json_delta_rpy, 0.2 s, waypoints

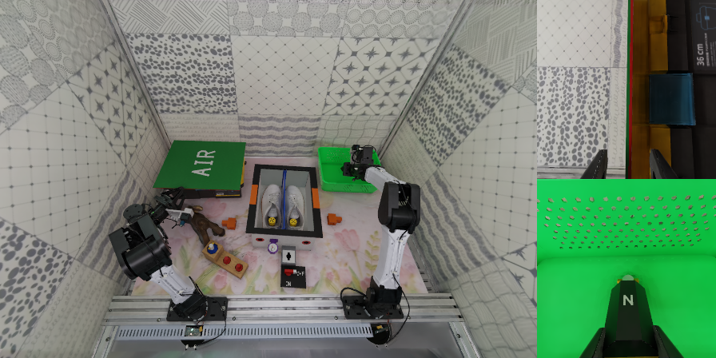R 596 -351 77, 69 -5 -72, -7 -100 0, 36. L 371 403 183, 85 -53 1, 1 0 -100, 35. Camera -132 80 886, 63 -2 -77, -1 -100 2

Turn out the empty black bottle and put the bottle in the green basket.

{"right": {"position": {"x": 3.3, "y": -2.5, "z": 1.3}, "rotation": {"roll": -0.4, "pitch": -0.8, "yaw": -0.3}, "grip": 0.00}, "left": {"position": {"x": -0.3, "y": -0.8, "z": 0.6}, "rotation": {"roll": -0.2, "pitch": 0.3, "yaw": 0.0}, "grip": 0.39}}
